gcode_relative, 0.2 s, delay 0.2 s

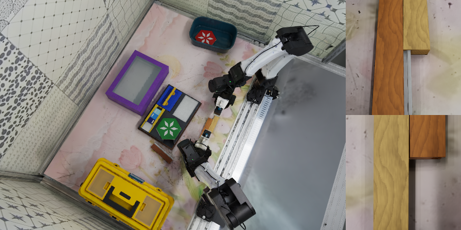R 138 -100 14, -3 42 -91, 100 3 -2, 20. L 140 100 17, 1 -69 -72, -100 -1 0, 15. Camera 158 376 1189, 14 -28 -95, -89 -45 0

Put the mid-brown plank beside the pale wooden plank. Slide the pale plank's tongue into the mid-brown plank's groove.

T1 G91 G1 X0.0 Y13.6 Z-0.8 A-0.1 B0.1 C0.3 S19.1
T2 G91 G1 X-1.1 Y0.5 Z-0.7 A0.1 B0.1 C-0.2 S14.9
